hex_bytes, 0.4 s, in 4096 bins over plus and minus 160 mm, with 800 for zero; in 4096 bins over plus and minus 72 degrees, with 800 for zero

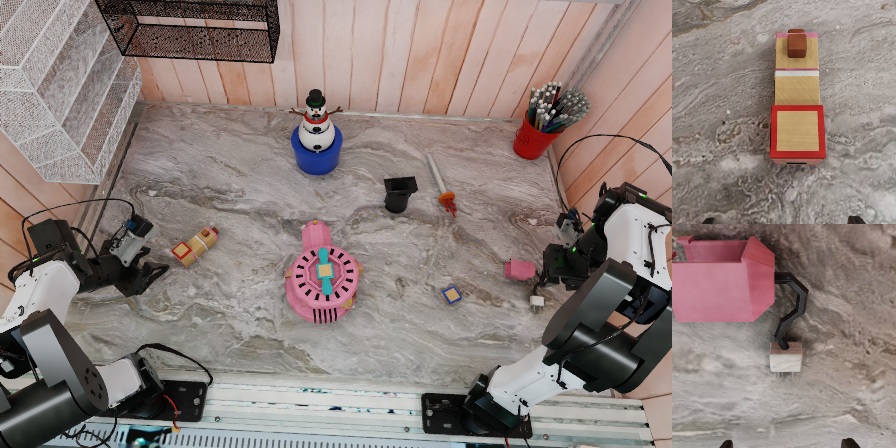R 449 754 307, -1 100 -6, 99 0 -15, 47. L -358 778 361, 43 72 54, 77 2 -63, 56. Camera 853, 2 86 50, 100 -2 0

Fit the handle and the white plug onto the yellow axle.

8028018068008008007BB7FE8158C77EE808803638
